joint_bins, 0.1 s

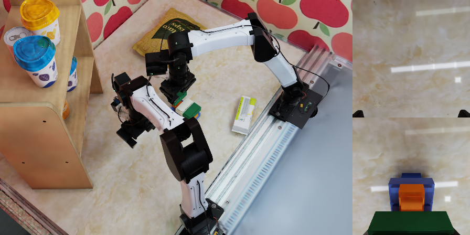R joints 44 125 117 -81 0 48, 304 -7 108, 0 0 -100, -7 -100 0, 63. L joints -20 101 84 -74 0 -14, 299 193 118, -1 1 -100, -10 -99 0, 92. Camera -135 607 1170, 31 -43 -85, -80 -59 1

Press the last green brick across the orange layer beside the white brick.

128 127 124 132 128 128 139 128 128 128 128 128 128 255
